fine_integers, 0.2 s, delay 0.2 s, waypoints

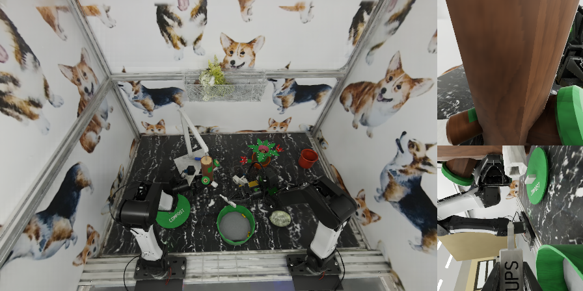R 228 15 127, -22 97 -13, 1 -13 -99, 23. L 337 119 134, 37 -93 -7, -93 -37 1, 50. Camera -129 70 893, 66 -1 -75, -2 -100 -1
22777,1546,12692,-16901,-1806,1824,2301,33687,11941,13416,15418,-10416,14346,5047

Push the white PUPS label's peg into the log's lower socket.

24515,1100,13247,-15744,-2372,1297,1384,33741,11945,13417,15374,-10457,14343,3936
